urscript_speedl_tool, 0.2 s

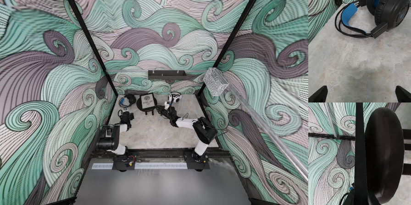R 17 670 511, -73 7 68, 13 99 4, 15. L -295 803 505, -29 50 82, 95 7 29, 88. Camera 878, 0 76 64, 100 0 0

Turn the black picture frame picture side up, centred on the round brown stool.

speedl(in_tool([-0.004, 0.047, 0.001, -0.01, 0.01, 0.27]), a=5) # right
rq_move(255) # right
speedl(in_tool([0.000, 0.000, 0.000, 0.00, 0.00, 0.00]), a=5) # left
rq_move(0) # left
